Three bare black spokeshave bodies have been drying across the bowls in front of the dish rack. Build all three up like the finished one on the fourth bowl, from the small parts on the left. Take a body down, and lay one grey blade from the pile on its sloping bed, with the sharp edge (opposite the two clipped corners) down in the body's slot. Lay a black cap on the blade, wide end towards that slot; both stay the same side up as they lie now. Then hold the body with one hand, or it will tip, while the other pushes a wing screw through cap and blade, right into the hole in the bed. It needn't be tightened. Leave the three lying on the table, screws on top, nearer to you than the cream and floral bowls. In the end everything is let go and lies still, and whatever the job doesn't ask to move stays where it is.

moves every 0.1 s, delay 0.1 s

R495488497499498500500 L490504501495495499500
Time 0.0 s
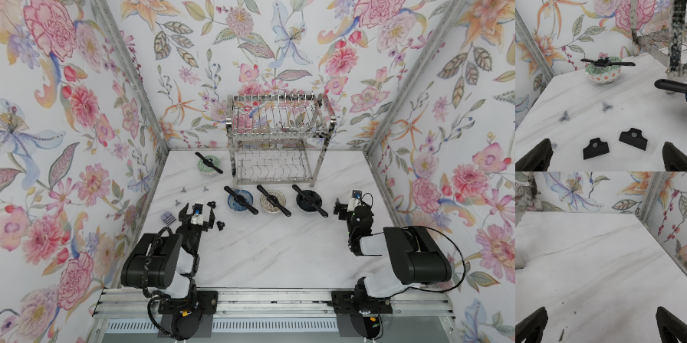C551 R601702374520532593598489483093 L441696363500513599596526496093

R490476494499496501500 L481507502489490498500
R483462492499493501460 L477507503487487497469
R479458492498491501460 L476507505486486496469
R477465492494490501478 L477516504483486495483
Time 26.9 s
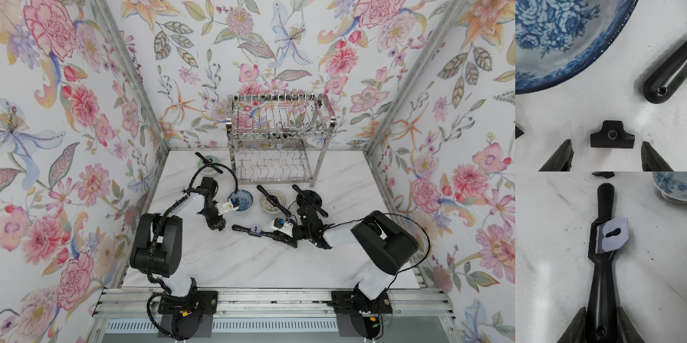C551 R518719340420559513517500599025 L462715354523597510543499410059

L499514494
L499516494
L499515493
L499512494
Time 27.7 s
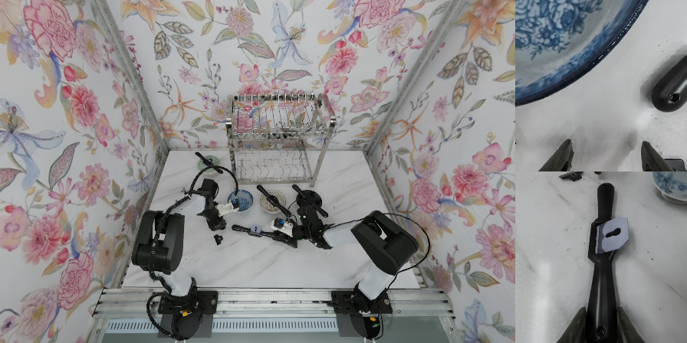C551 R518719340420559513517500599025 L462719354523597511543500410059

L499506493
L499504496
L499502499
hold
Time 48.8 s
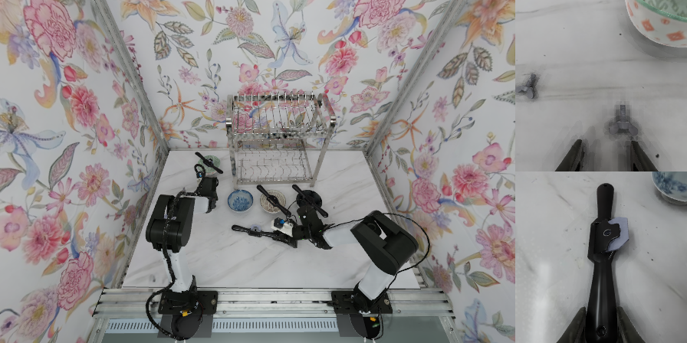C551 R518719340420559514516500599025 L435719393466569565592509539041

L510475527514503497500
L510475527514503497500
L509477524513503497500
L509481519511503497500
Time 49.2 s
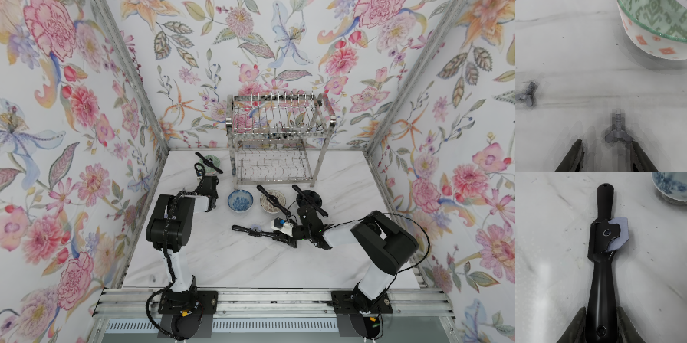C551 R518719340420559514516500599025 L436717396467566567592507539041

L508488513508503497500
L506492509506502498500
L504494506504501499500
L502497503
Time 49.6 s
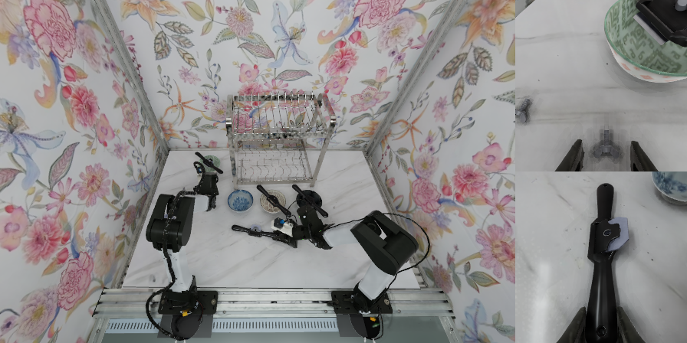C551 R518719340420559514516500599025 L437714400469562572593502538041

hold
hold
hold
hold
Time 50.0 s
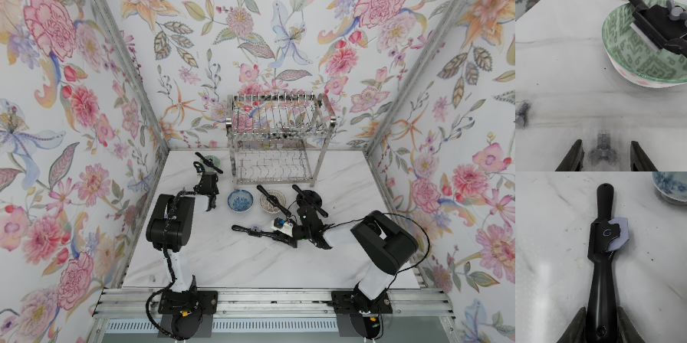C551 R518719340420559514516500599025 L437713400469560573593501538041

L500507497
L500512496
L500515494
L500516492
L500514491
L500515491
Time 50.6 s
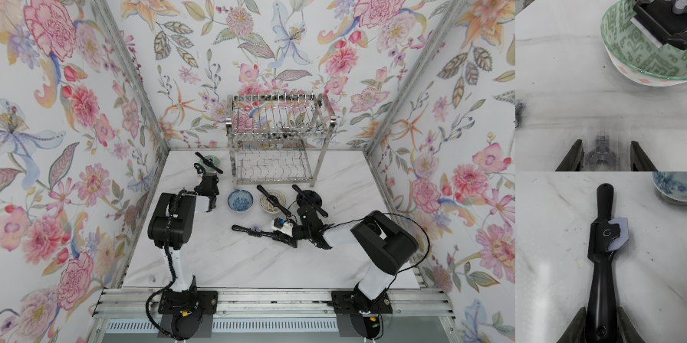C551 R518719340420559514516500599025 L437715401469560574593501538041

L500515492
L500517491
L500517491
L500514491
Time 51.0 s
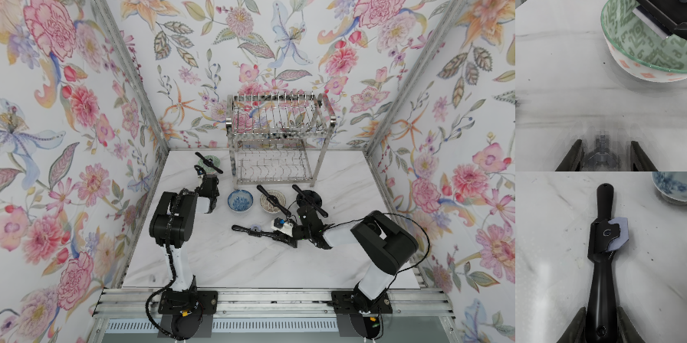C551 R518719340420559514516500599025 L437717401469560574593501538041

L500510491
L500508491
L500508491
L500509491
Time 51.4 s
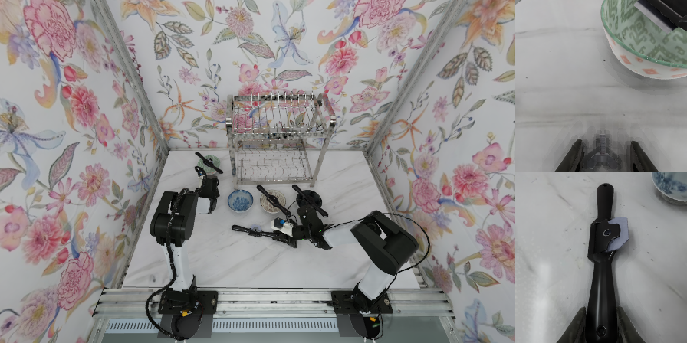C551 R518719340420559514516500599025 L437718401469559574593500538041

L500509491
L500507492
L500504495
L499504496
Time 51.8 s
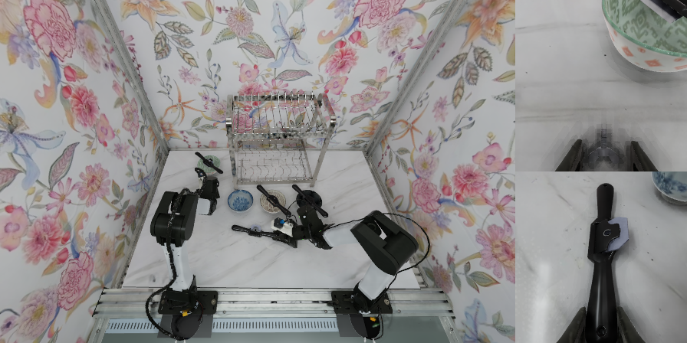C551 R518719340420559514516500599025 L437719400470560574593501537041

L499504496
L499504496
L499504496
L499504496
L499504496
L499504496
L499504497
L499503497
L499503497
L500503497
L499503497
L499503497
L499503497
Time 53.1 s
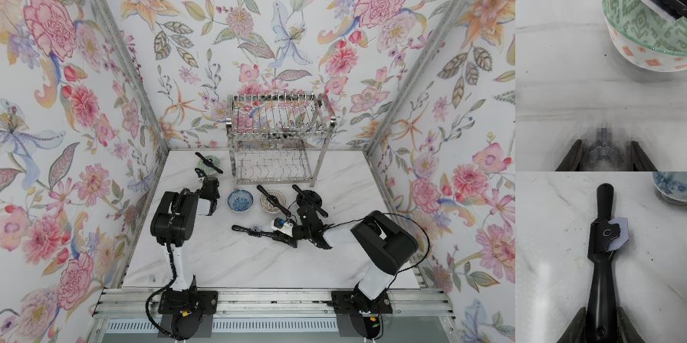C551 R518719340420559514516500599025 L437719400469559574593501538041

L500503497
L500503497
L499503497
L500503498
L500503498
L500503498498500500471
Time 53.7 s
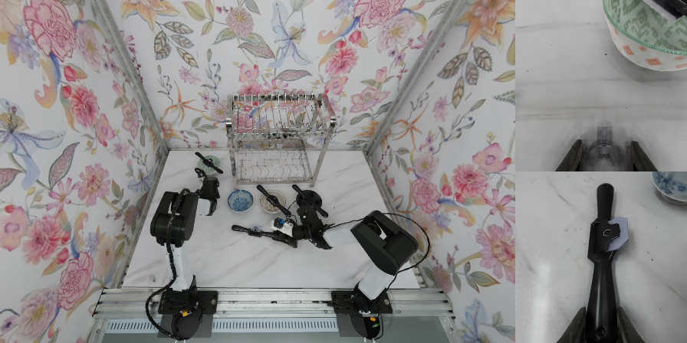C551 R518719340420559514516500599025 L437719399469560574593501538041

L500503498498500500471
L499503499499500500484
L499503499499500500489
L499503499499500500489
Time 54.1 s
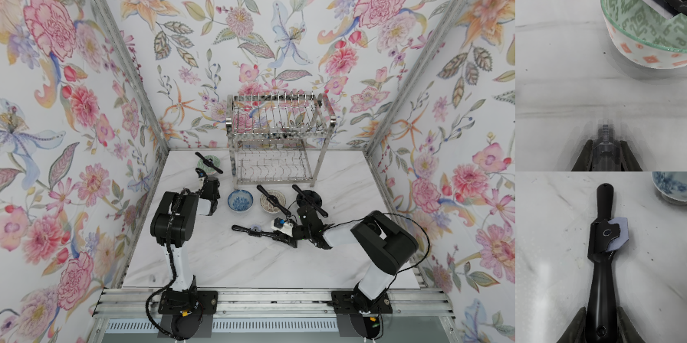C551 R518719340420559514516500599025 L438719399469560574593501538024

L499503499499500500489
L500496499
L500489499
L502477497498501499490
L505465497499502498490
L519453489497505496490
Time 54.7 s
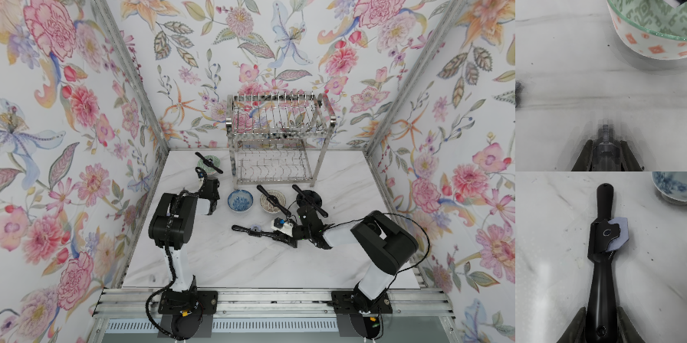C551 R518719340420559514516500599025 L437719395469565569593504538024

L533440485498508493490
L541436487500509491490
L542439490502509490490
L538449492501507489490
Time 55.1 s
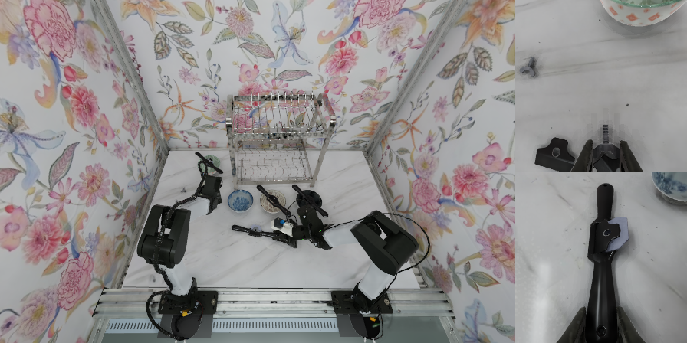C551 R518719340420559514516500599025 L445710384475575561595508529024

L528462497502505491490
L529463497502505491490
L533462496502506490490
L540457494501507489490
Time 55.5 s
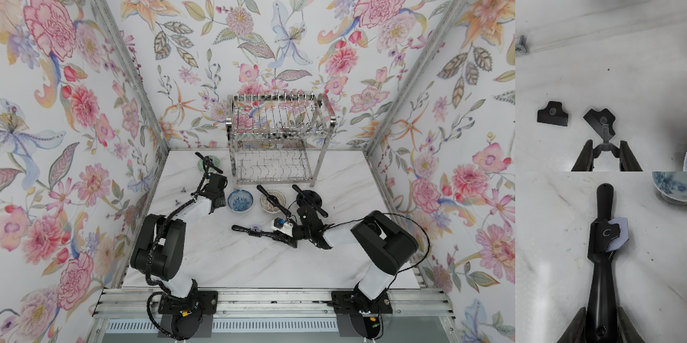C551 R518719340420559514516500599025 L452707375481583552597508522024

L534457502505505489490
L534461500504505489490
L535467495502506489490
L541468491500507489490
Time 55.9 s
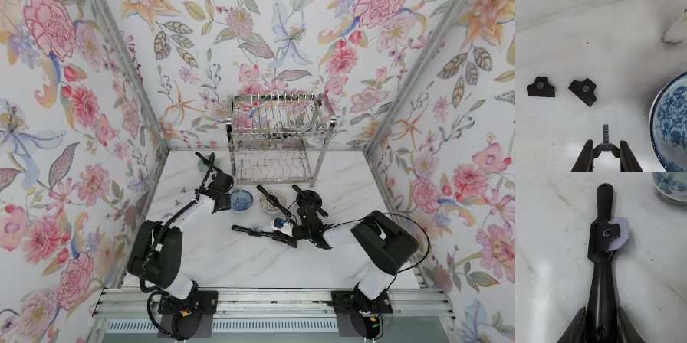C551 R518719340420559514516500599025 L459703367487589544599507515024

L535468500503505489490
L535470500503505489490
L537473496501505489490
L543475491499507489490
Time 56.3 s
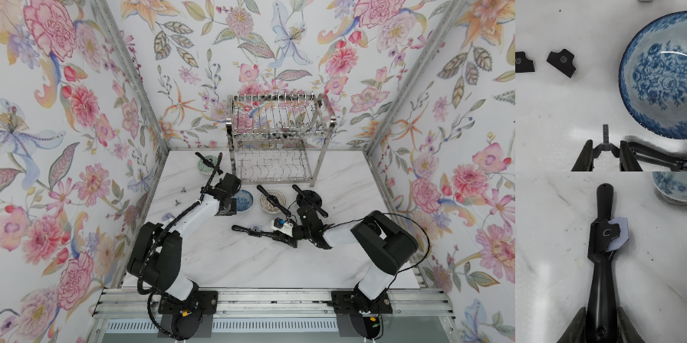C551 R518719340420559514516500599025 L467702359492594534600506507024

L539475499503505489490
L538480498502504489490
L539485495500504490490
L544488491498505490490
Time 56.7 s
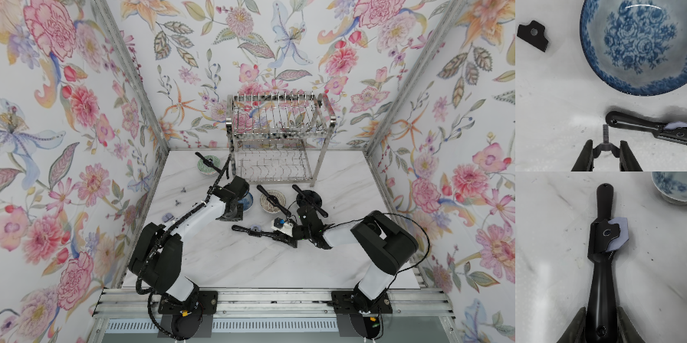C551 R518719340420559514516500599025 L475701351496597525600504499024

L541488498500504489490
L540495497499503490490
L541499496499503490490
L545502493498504491490
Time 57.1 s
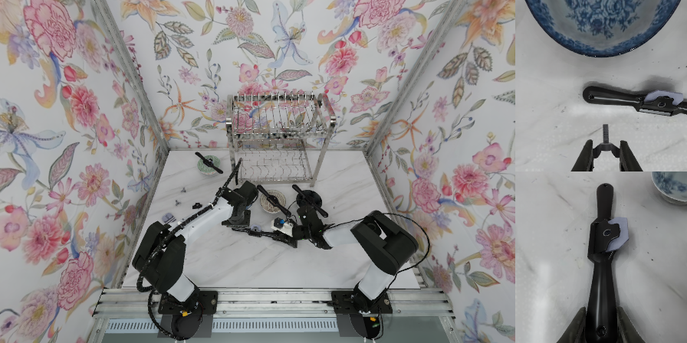C551 R518719340420559514516500599025 L482702343498599516600503492024

L541499499500503490490
L538501503501502490490
L536501506502501490490
L536503507502501490490
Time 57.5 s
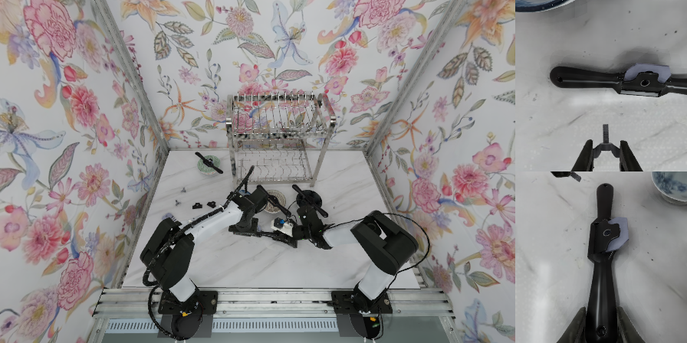C551 R518719340420559514516500599025 L488706336498600507599503486024

L535501509503500490490
L531501517505499489490
L528501522506498489490
L527501525507498489490
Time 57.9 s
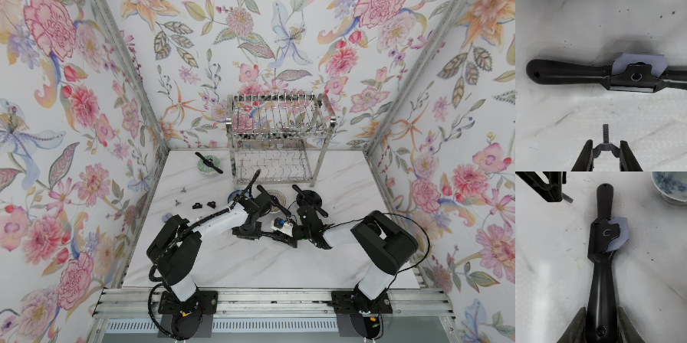C551 R518719340420559514516500599025 L491709334498600504599503484024

L525500524507499490490
L525499524507499490490
L524499525507499490490
L524499526507499490490
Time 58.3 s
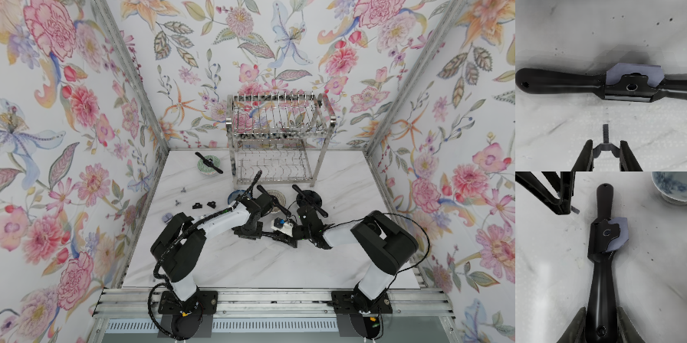C551 R518719340420559514516500599025 L492712335498600503599502484024

L523499527507499490490
L522496526507499490490
L522493524507499490490
L522492523508499490490
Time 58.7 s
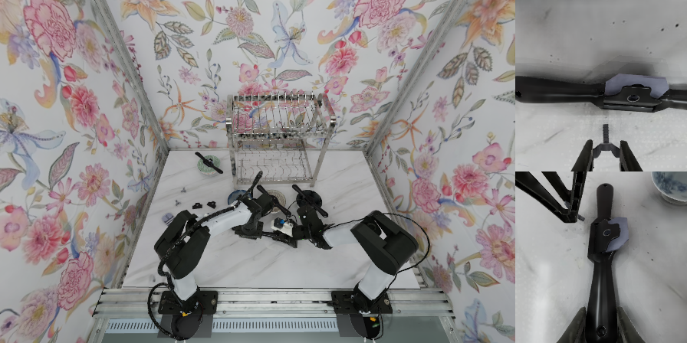C551 R518719340420559514516500599025 L493714336498600503599503484024

L523491523508500490490
L523491523508500490490
L522491522507500490490
L520492520507500491490
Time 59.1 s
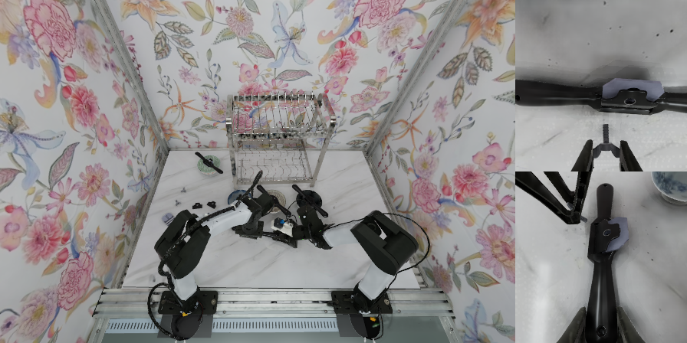C551 R518719340420559514516500599025 L494714337500600504599501484024

L515494515505500493490
L509497509503500495490
L505499505502500497490
L502499503
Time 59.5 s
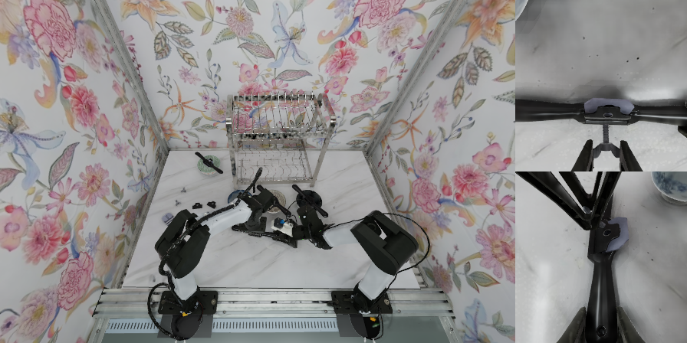C551 R518719340420559514516500599025 L498712341506599508599495484024

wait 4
L499501499
L499502499
L499503499
L499504499
L499505499
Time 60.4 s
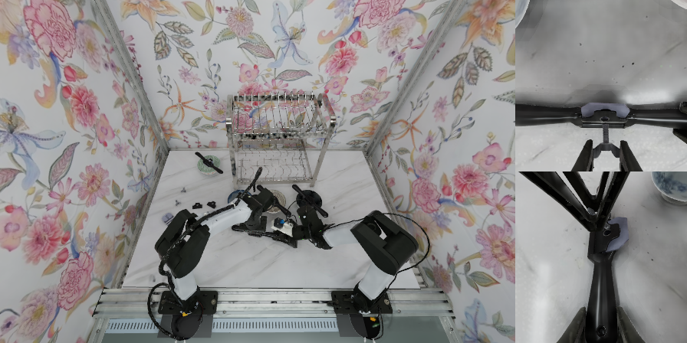C551 R518719340420559514516500599025 L499712342508599510599494484024

L498505499
L498505498
L497505497
L497505497
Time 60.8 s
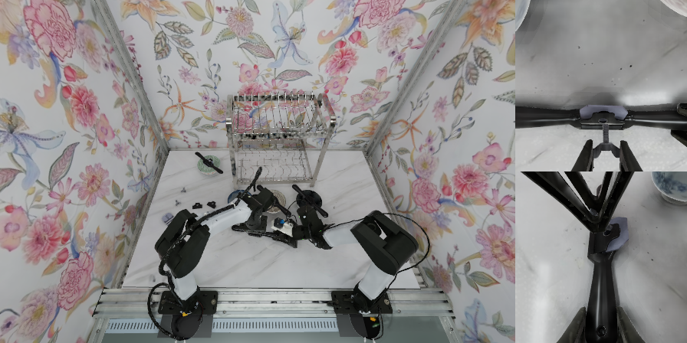C551 R518719340420559514516500599025 L499712342508599510599493484024

L497505497
L497505497
L497505497
L497504498
L499502499
hold
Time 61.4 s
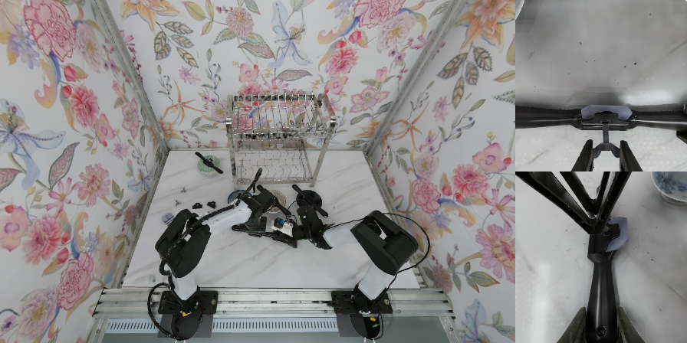C551 R518719340420559514516500599025 L498713341507599509599494484024

hold
L500501500
hold
L500503500
L500504501
L500505501
L500505501
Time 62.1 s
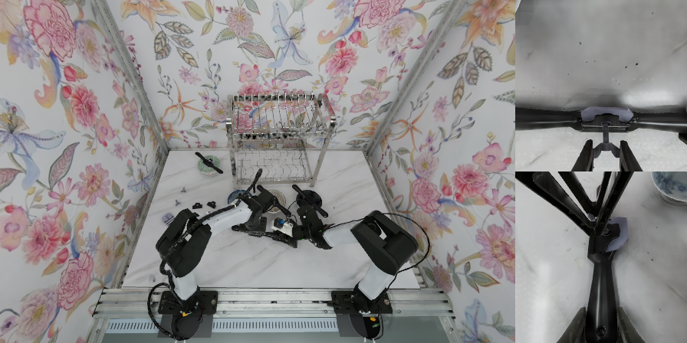C551 R518719340420559514516500599025 L498714342507599509599494484024

L500503500
hold
hold
hold
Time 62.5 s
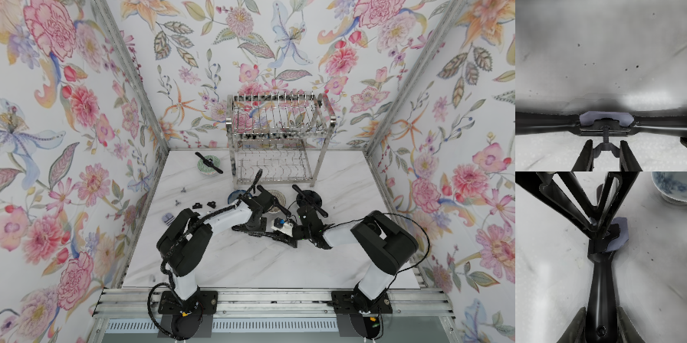C551 R518719340420559514516500599025 L499715342508599509599494484024

L499501502
L500502504
L500501505
L501498505
L501497504
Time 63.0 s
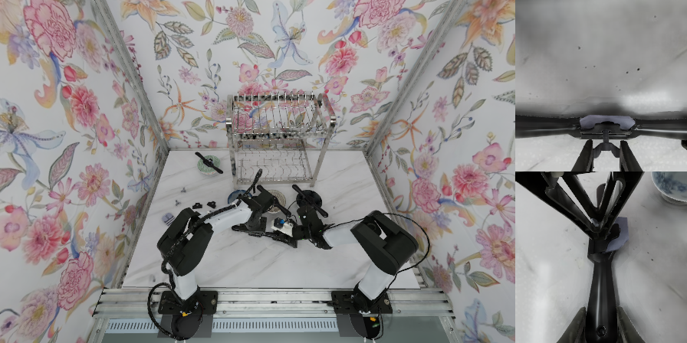C551 R518719340420559514516500599025 L498715342508599509599494484024

L501495504
L501496504
L501496504
L501496504
L501496504
L501496504
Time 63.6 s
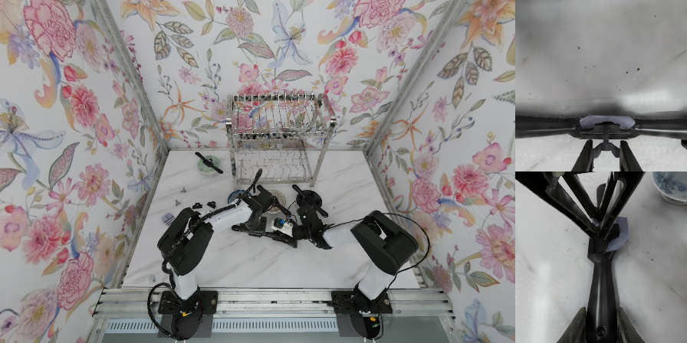C551 R518719340420559514516500599025 L498715342508599508599494484024

L502496504
L502496503
L502496503
L501497502
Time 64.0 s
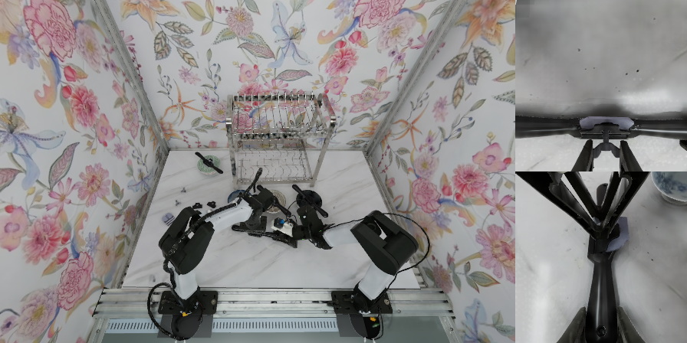C551 R518719340420559514516500599025 L499715343508599508599494484024

L501498501
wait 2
L500499500
L499499500
L499500500
L499501500
L500502500
L500503499
L499504498
L499504497
L499505496
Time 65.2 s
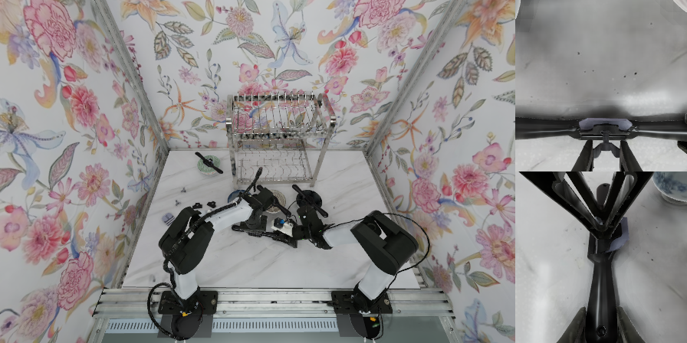C551 R518719340420559514516500599025 L499715343508599509599494484024

L499506495
L498506495
L498507495
L498506496
L499505497
L499504498
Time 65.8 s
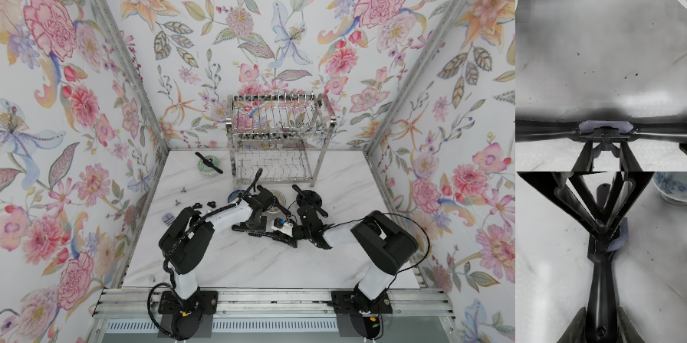C551 R518719340420559514516500599025 L499715343508599509599493484024

L499505499
L499505499
L499504499
L499504499
L499505499
L499505499
L499504499
L499504499
L499504499
L499504498
L499503498
L499503497
L499502497
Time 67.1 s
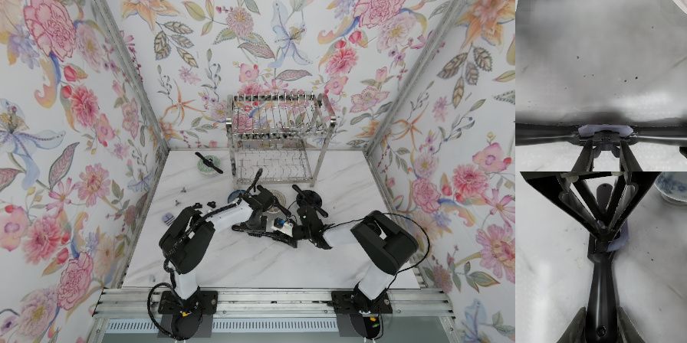C551 R518719340420559514516500599025 L499716344508599510599494484024

L499502497
L499502497
L499502497
L498502497
L498502497
L498502497
L498501497
L498501497
L498501498
L499502499495501501490
L499503500492501501490
L500502502489502501490
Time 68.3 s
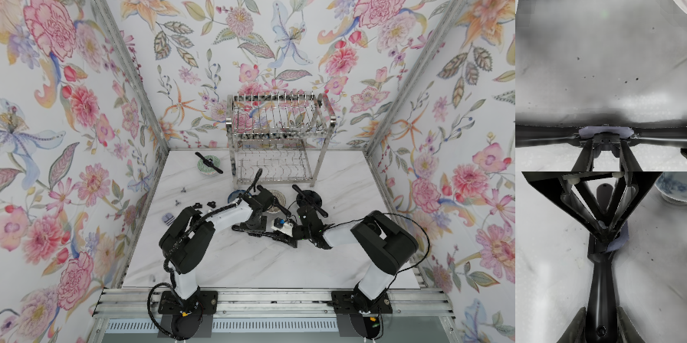C551 R518719340420559514516500599025 L499716344508599509599493484024

L500502502487502501490
L499502502487503501490
L499502503487503501490
L500503502491502501490
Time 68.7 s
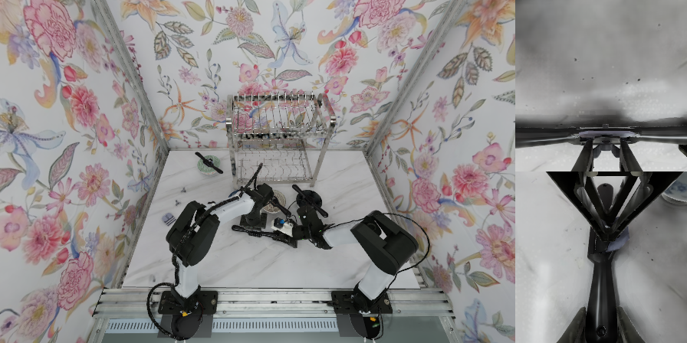C551 R518719340420559514516500599025 L499716344508600497598492484024

L500503502494502501490
L500503502
L501503503
L501503503
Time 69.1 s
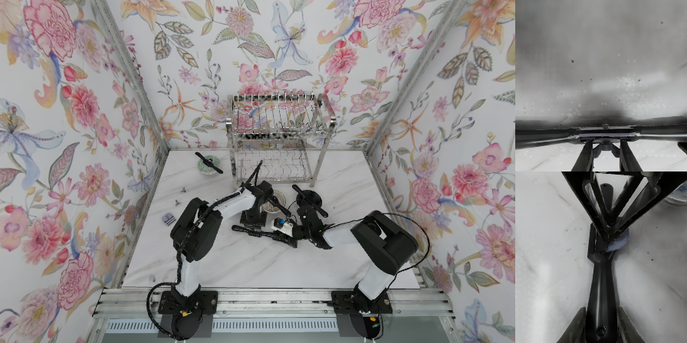C551 R518719340420559514516500599025 L499716345508599491598491483024

L501503503
L501503503
L501503503
L501503503
L501503503
R500500500 L500501501500500500514
L500500499500500500512
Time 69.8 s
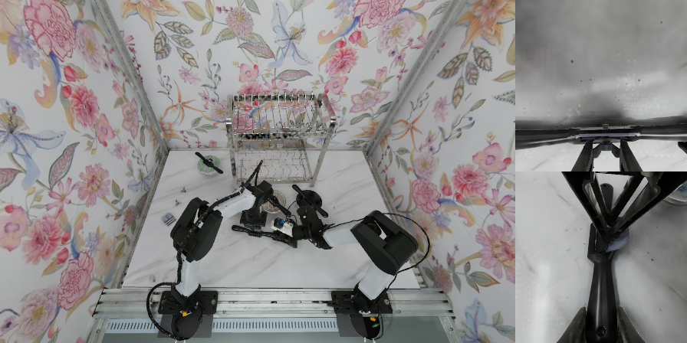C551 R518719340420559514516500599025 L499716345508599491598491482025

R500500501500500500527 L500500499500500500508
R500500501500500500527 L501498502
R500500500500500500523 L502497502
R499501497 L502497503
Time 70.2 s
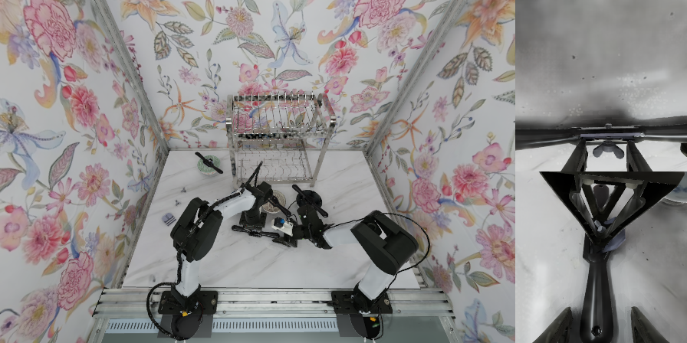C551 R518719341420559515518498598050 L498717344507599490598491482035

R500501497 L502497503
R500501498 L502497502
R500501498 L502494503
R500501498 L502492503
R500496497 L502484503
R500492497 L502477503
R500487497 L491469505502497499500
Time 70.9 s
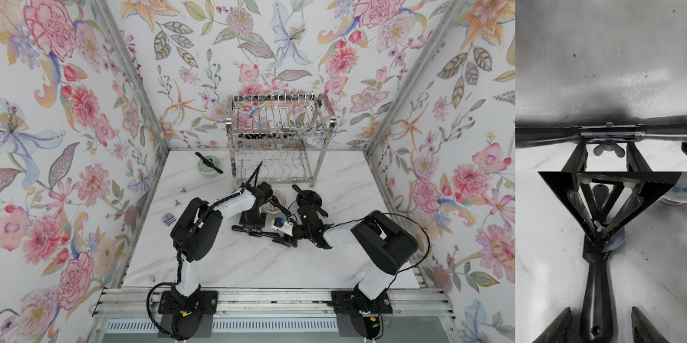C551 R518719341421559515518498598051 L498716343506599489598492482035

R499483498 L480462510504493499500
R498482499 L480465510505493498500
R496476502501499503500 L473470511506492498528
R495470503502500504500 L468478511507491499528
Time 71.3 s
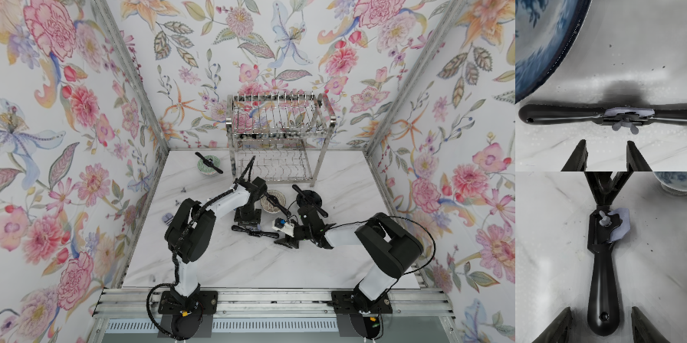C551 R520720339423562514518501598051 L492711345507599489599492489041

R494464504503501505500 L459485510506490501515
R491464506504501506500 L467488509506492501500
R495460506506503508500 L468489511507492501500
R500459505506506509500 L466490511508491501500
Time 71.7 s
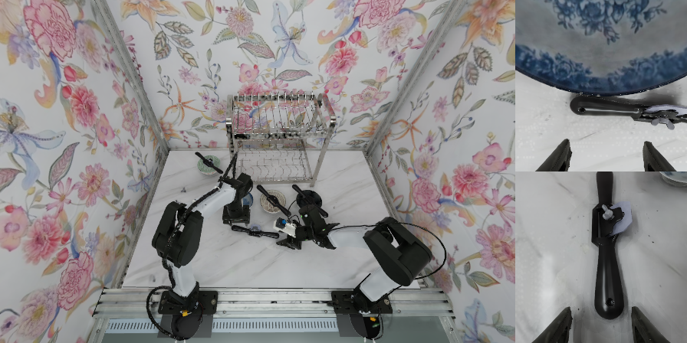C551 R522718338426566513520503598051 L481709346507599491600493499062

R505457502506508509500 L459491513508489501500
R503462502505507509500 L468490513508491500500
R504467503505507508500 L469491515509491501500
R506470504504508508500 L467492515509490501500
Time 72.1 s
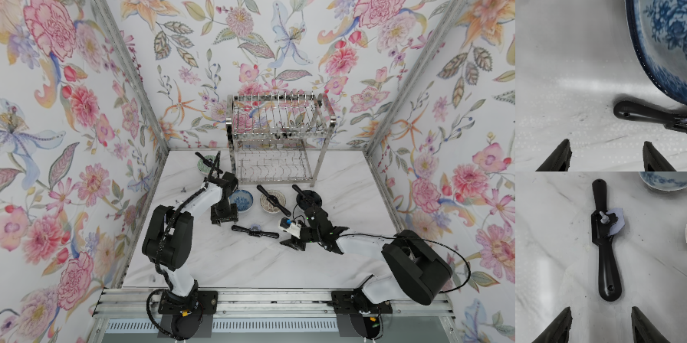C551 R526712336427565520527501596051 L469709348506600493599495511062

R510469503504510508500 L460493515509487502500
R506469506505508509500 L467492514509489502500
R506468508506509509500 L468492515510490503500
R507470509505510509500 L466492515510490503500
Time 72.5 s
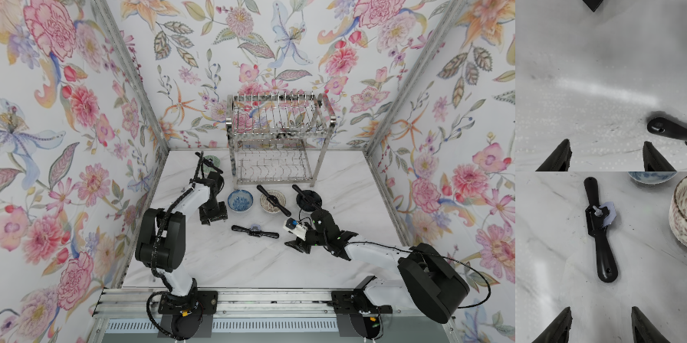C551 R531710334429565526535501594051 L458710350506600496597496524062

R510469509505511508500 L459493516509487503500
R505469510506508509500 L465492515509489503500
R504469514506508509500 L465492515509490504500
R505470516505509508500 L464493515509490505500
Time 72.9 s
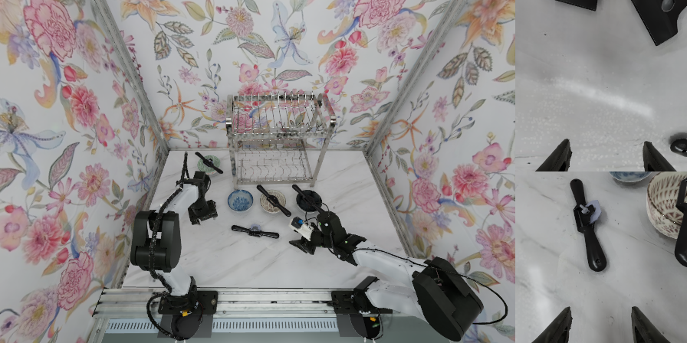C551 R536707334432565533544500590051 L447711352504600499593496537062

R506468518506511508500 L458492516509488505500
R502468517507508509500 L464492515508489505500
R498467521507508509500 L464493515507490505500
R495467525507509509500 L462494516507490506500
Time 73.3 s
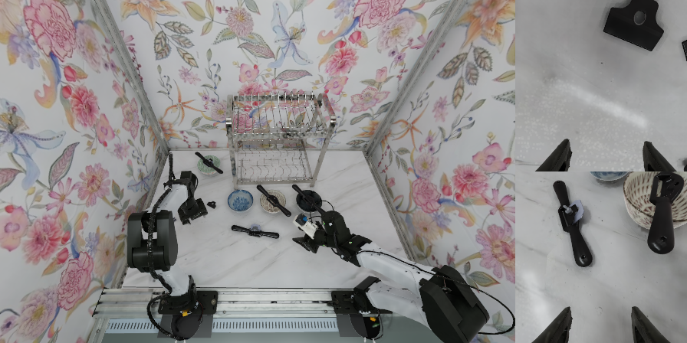C551 R540706337436566540553501584051 L435711354501600503587498549062

R494465529507510509500 L455495517507488506500
R491462528508508509500 L462495517506490506500
R487459532509509510500 L462495519507491506500
R485459535510510510500 L459493522507491506500
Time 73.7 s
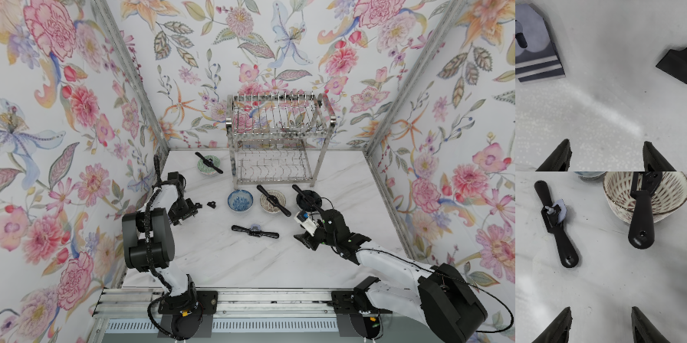C551 R541706340440567544560501580051 L425712354499600503581499558062

R483459537510511510500 L452493524508489507500
R483458533511508510500 L459492522507491507500
R480455533512507512500 L463492520506493507500
R479455532513506512500 L467492519506494506500
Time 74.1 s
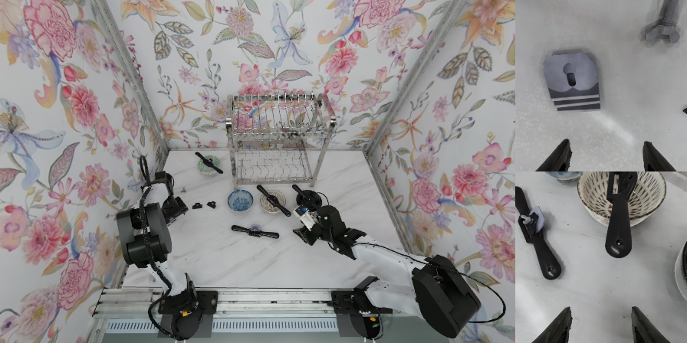C551 R542706345447569549568500573051 L414713357496600505574500567062

R478456532513505512500 L467492519506494506500
R478456530513505512500 L467492517506494506500
R479455528513504513500 L473491516505496506500
R478455527513503513500 L477492517505497505500
